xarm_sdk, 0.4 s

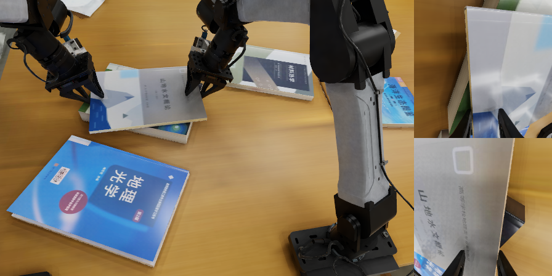R 401 -87 55, -4 40 -92, 2 -92 -40, 39. L 407 154 58, -1 -41 -91, 3 -91 41, 32. Camera -112 28 567, 58 -18 -80, -18 -98 9
right.set_servo_cartesian([400.5, -87.1, 54.8, -156.5, 1.6, 1.8])
right.set_gripper_position(347)
left.set_servo_cartesian([406.5, 153.7, 57.8, 155.8, 1.1, 1.5])
left.set_gripper_position(292)

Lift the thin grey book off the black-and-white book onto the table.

right.set_servo_cartesian([400.0, -70.4, 103.6, -151.2, -0.6, 3.7])
right.set_gripper_position(340)
left.set_servo_cartesian([402.7, 127.4, 99.3, 151.5, 0.2, -0.3])
left.set_gripper_position(290)
